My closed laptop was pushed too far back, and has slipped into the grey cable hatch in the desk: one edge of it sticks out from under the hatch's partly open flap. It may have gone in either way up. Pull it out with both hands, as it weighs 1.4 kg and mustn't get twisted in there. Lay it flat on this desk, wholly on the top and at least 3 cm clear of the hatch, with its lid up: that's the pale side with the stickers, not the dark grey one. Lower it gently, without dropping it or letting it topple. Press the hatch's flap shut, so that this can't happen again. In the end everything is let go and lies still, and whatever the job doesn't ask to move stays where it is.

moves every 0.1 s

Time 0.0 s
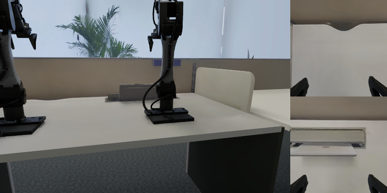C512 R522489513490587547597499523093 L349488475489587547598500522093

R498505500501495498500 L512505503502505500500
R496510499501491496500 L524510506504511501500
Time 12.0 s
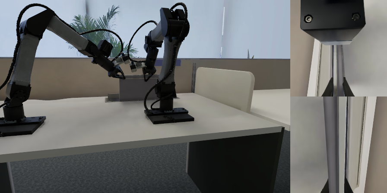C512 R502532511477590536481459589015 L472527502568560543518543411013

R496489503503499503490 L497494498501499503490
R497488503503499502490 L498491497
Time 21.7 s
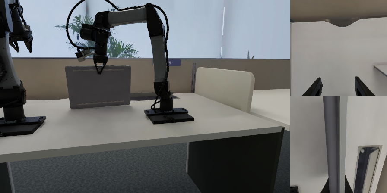C512 R443519470482597519475477594015 L352492469488587548598503519052

R513511513514505495490 L502501497499497497500
R510512513513505496490 L502501497500497497500
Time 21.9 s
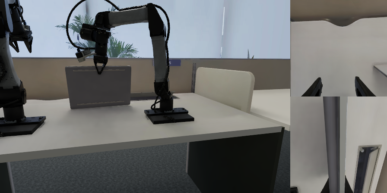C512 R443519469482596520475476594014 L352492469488587548598503519052

R507514512512504497490 L502500498500498497500
R504515511512504498490
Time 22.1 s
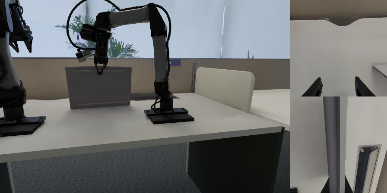C512 R444520469481596521476475594014 L352492469489587548598501521052

R504514512511504497490
R504512513510504497490
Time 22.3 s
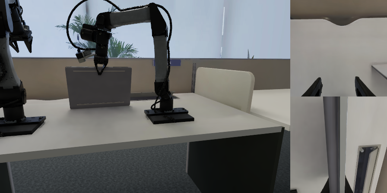C512 R444520468480596522476473593014 L352492468489587547598500521052

R504512514510504496490
R504512514509504496490
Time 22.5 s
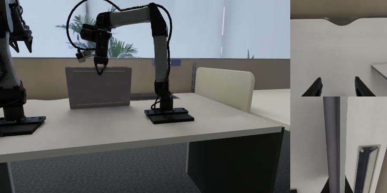C512 R444520468480596522476473593014 L353492468490587547598500521052

R504512514509504496490
R504512514509504496490
